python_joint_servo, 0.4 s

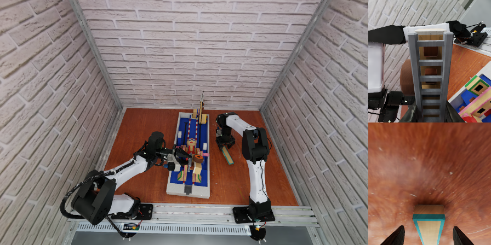R joints 10 133 107 -80 1 -3, 367 -213 27, -28 -9 -96, 30 -95 0, 56. L joints -27 75 36 14 71 75, 194 28 217, -17 -98 -14, -60 21 -77, 31. Camera -118 50 890, 63 1 -78, 2 -100 1
right.servo_j([0.180, 2.326, 1.867, -1.396, 0.021, -0.048])
right.gripper.move(0.056)
left.servo_j([-0.475, 1.313, 0.635, 0.249, 1.242, 1.314])
left.gripper.move(0.031)

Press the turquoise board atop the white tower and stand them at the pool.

right.servo_j([0.180, 2.327, 1.837, -1.340, 0.023, -0.050])
right.gripper.move(0.055)
left.gripper.move(0.000)
